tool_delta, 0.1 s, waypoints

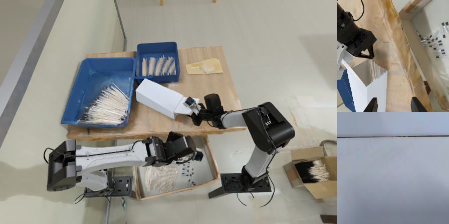R 84 832 452, -70 60 39, 50 2 87, 0. L 32 725 267, 29 75 59, -32 66 -68, 39. Camera 861, -2 87 49, 100 2 0

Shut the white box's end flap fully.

R498503483499502500506 L501500500499500500501
